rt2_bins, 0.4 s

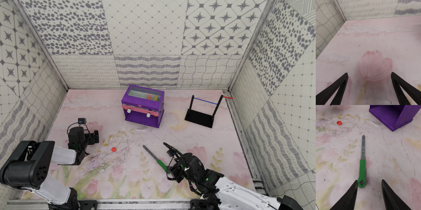R 178 -133 63, 54 48 -69, 67 -75 0, 50. L 365 330 50, 83 17 -54, 14 -98 -11, 95. Camera -117 -56 884, 63 -1 -78, -1 -100 1

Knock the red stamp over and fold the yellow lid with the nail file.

0 121 133 128 127 132 134 120 128 128 128 128 128 128 0
